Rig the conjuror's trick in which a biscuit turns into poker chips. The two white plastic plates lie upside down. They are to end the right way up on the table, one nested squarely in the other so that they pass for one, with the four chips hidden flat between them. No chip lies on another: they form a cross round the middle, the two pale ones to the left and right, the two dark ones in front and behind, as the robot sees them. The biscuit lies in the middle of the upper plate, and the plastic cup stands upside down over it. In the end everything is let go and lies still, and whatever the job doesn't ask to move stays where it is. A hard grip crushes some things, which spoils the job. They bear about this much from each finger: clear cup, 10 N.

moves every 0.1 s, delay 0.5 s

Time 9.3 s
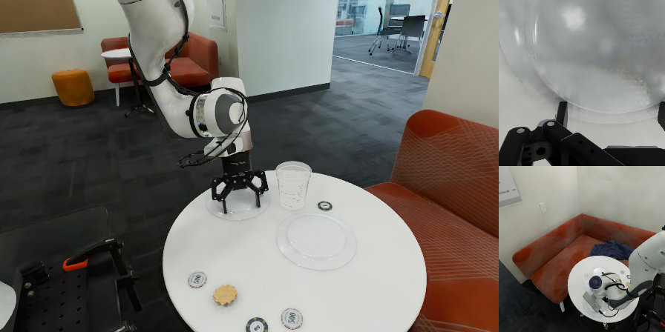C531 R489627405505597475597500522088e440474360

R499506504499503500500e499508506
R500506501
R500506500
R500506500
R500506500
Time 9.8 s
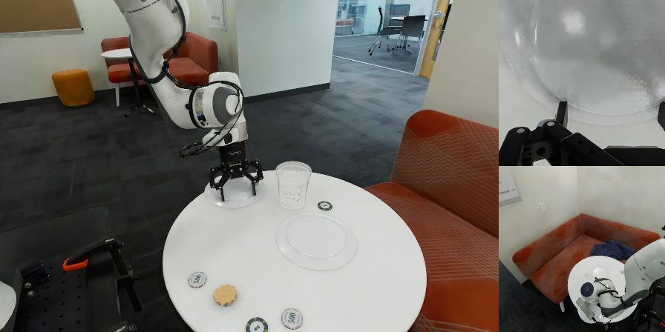C531 R487626416506597475597500523088e438478365

R500506500
R500505505
R499505509
R499505513
R498505516
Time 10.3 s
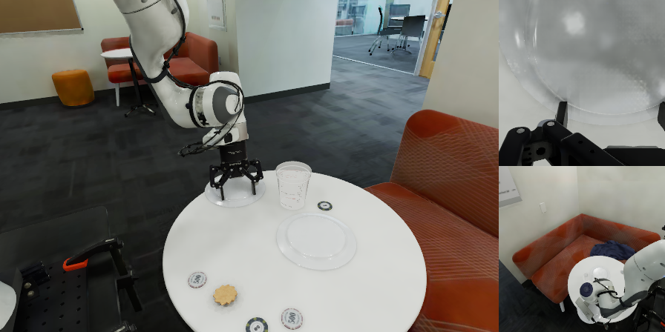C531 R487627416506596474597500522088e437478366

R498505512
R499505508
R499505504
R499505502e498505505
R499505501
R499505501
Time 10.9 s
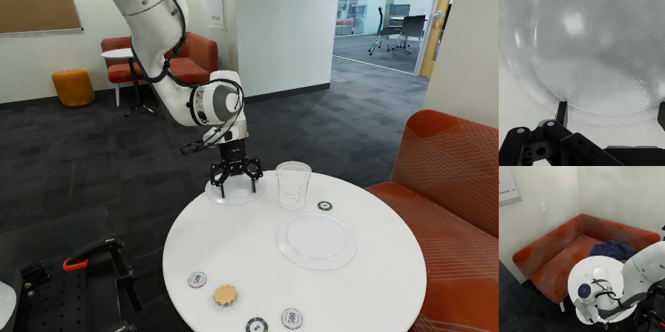C531 R487626420506596474597500523088e437480367

R499505500
R499505500
R499505500
R499505500
R499502500
